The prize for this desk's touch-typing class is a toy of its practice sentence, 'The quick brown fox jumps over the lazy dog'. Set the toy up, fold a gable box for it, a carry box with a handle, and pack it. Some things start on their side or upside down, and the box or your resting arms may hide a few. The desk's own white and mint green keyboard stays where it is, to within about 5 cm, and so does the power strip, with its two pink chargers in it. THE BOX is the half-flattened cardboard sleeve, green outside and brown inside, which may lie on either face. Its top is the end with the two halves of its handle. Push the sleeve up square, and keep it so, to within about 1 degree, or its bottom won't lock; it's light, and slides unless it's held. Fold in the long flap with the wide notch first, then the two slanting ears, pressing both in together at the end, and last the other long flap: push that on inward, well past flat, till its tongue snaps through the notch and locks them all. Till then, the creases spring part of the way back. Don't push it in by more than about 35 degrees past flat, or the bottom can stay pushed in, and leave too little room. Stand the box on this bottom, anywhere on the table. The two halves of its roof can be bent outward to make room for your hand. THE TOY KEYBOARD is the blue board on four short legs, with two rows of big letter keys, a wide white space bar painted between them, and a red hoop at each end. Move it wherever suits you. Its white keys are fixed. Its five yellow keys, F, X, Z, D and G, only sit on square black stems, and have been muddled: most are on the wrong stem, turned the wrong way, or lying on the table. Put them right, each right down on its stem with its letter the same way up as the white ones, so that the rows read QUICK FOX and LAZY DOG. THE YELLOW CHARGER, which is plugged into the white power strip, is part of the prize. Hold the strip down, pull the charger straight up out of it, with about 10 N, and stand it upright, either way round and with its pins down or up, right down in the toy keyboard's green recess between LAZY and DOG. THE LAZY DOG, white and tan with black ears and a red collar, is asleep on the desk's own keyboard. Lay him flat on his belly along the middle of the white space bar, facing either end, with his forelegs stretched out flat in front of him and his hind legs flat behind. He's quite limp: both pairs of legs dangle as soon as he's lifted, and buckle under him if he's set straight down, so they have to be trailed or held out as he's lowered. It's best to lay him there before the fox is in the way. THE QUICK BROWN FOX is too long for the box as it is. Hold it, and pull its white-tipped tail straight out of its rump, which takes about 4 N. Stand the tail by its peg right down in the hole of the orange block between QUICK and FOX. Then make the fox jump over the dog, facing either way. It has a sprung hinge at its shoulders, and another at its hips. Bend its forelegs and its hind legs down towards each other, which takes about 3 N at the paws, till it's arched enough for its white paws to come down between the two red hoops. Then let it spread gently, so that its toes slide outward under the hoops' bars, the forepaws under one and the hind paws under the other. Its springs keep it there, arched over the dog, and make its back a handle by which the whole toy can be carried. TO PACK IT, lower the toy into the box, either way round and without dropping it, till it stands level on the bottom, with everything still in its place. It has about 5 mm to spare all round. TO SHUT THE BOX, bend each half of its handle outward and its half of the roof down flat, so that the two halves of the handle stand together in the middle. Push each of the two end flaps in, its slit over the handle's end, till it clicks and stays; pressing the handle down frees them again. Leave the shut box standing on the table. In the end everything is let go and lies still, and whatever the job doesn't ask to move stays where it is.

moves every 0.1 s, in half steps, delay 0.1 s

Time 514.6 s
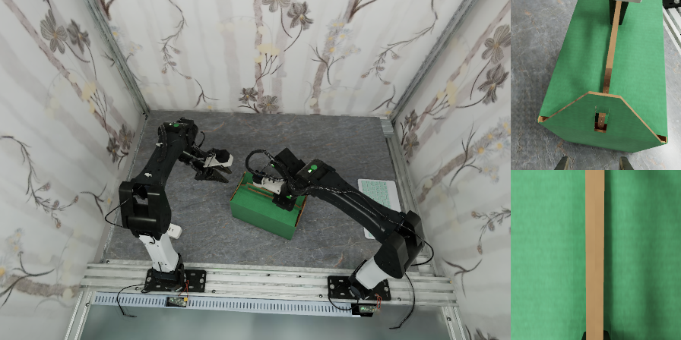C560 R519705340470594513539499592006 L479697356575563480474501403032

L484508504498500508500
L484508504498500508500
L484508504498500506500
L484508504498500506500
L484508504498500508500
L484508504498500508500
L484508504498500506500
L484508504498500508500
L484508504498500508500
L484508504498500508500
L484508504498500508500
L484508504498500508500
L486508504498500506500
